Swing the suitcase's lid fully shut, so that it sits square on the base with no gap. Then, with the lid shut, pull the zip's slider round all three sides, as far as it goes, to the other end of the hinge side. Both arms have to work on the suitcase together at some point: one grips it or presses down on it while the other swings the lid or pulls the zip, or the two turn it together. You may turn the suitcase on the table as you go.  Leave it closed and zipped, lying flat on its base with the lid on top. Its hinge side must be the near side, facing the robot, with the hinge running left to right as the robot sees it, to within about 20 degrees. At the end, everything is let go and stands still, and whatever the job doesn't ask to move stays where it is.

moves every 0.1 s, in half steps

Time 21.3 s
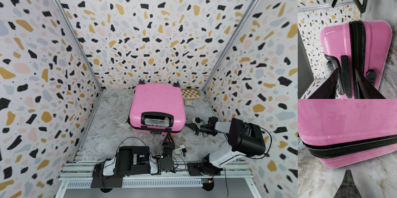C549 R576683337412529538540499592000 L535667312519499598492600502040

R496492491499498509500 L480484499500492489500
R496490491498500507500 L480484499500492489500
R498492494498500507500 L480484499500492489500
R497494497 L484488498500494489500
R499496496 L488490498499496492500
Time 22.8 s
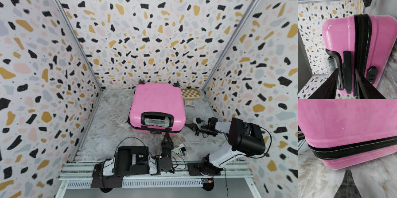C549 R576682336411526538540501592000 L532665311514499599497600502040

hold
R502500510 L474500493498510505500
R505500517496498500500 L445500485493518509500
R507500528 L425498480490524513500
R508500531494498500500 L427502484484526508500
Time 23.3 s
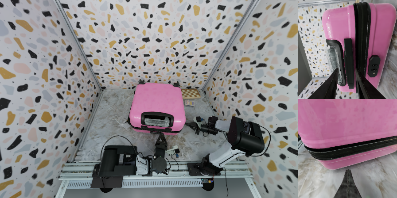C549 R577682339411526538540501592000 L522662309521502598494600499040

R505502528492498501500 L431518489480526508500
R504504526488498503500 L428534492477526511500
R504504526488498503500 L426544497474524510493
R501504525488498503500 L422548503470520510493
R501504523488496503500 L421550508467518509500
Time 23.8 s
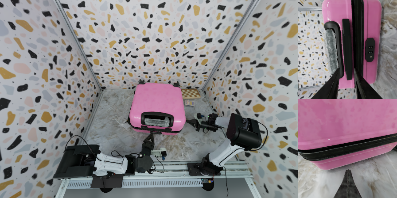C549 R579681345411526538540504592000 L505662308536515592494599487034

R497504525486496503500 L423552511464514508493
R498504527486494503500 L421558512461512511493
R496504523488494503500 L427562512462510513500
R495506526487494501500 L425562512458508514492
R495506526487494501500 L425562512454508514492
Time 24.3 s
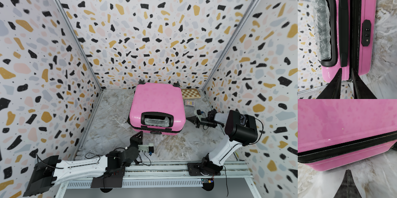C549 R581681351410526535538509592000 L489665313539530587499595468022

R494506522487494501500 L438558507457508515500
R495508526487496501500 L440548507454508514493
R496508527486494501500 L443536508449508512493
R495508521486496501500 L461518505460506507500
R495508526486494501500 L467500504460510501495
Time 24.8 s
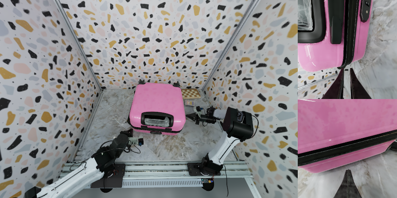C549 R582681357409526533537513592000 L473669318532551580501584446012

R492508524484494502500 L469498504454514499495
R494508535484494502500 L452484521449510497495
R492510535484494502500 L460476524447514491500
R492508533482494503500 L478480521448524482495
R492510535482494503500 L487480522450530477500
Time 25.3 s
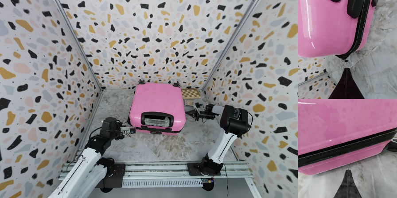C549 R583681365408526530535517592000 L459665326530572563509564423000

R492510535480494504500 L495478526457534468500
R492510533480494504500 L504472531463536461500
R489510532480494504500 L509472533470536456500
R487510531480494504500 L515472533473536455500
R486510519482496503500 L520474518483530464500
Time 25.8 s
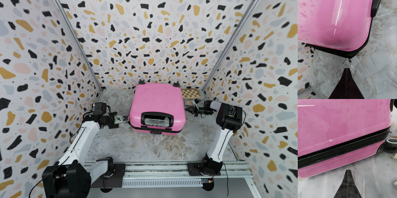C549 R584681373407525526532523592000 L455662336551576540511541409000

R487510516482496503500 L522478517488528464500
R489510515484496502500 L521478515488526464500
R489510522486496501500 L516480524488522464500
R487510511486496501500 L513484516493516471500
R486510508486496501500 L516486509493514472500
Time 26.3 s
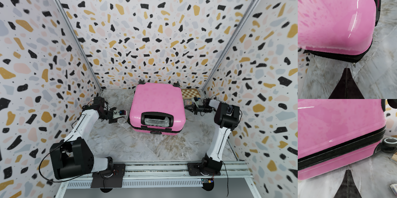C549 R584681377406525525532527591000 L456660341566569530507534406000

R488510507487496501500 L516484507494514474500
R489512511487496501500 L512484515494512474500
R487512510487496501500 L508488516494512474500
R487512510487496501500 L510488513492510475500
R486512508487496501500 L508486516492510475500
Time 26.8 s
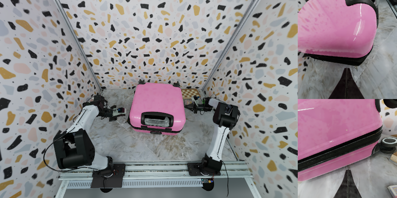C549 R584681380406525524531530590000 L457659344573564525506530405000

R487512505489496500500 L508488510494508479500
R487512501489496500500 L508490503495506483500
R486512497491498499500 L506492498496506484500
R486514497491498499500 L506494498497504486500
R486514497493496498500 L504494500497504488500
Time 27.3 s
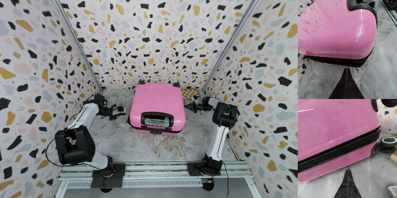C549 R584681381406525523531532589000 L458658344576561522505529404000

R486512497496496500500 L504496500497502488500
R488512498 L503496501498502490500
R495510498 L503496501500502494500
R499508498
R502504499
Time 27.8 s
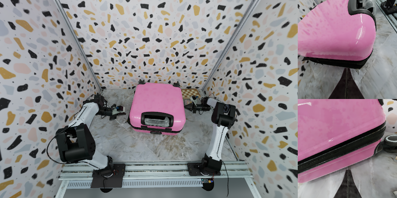C549 R582683380406525521529534589000 L458657345579557521505528404000

hold
hold
hold
R489500504 L511506500
R474504506 L522510500
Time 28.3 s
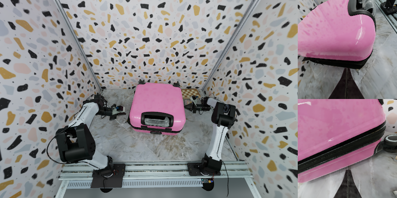C549 R582683381406526521530535589000 L459657345579557521505528404000

R461506509 L530514501
R452502510 L537518500498496501500
R453488517506500500500 L537518500
R459474523512500497500 L534512504503494501500
R464462518515498500500 L532500498503498497500
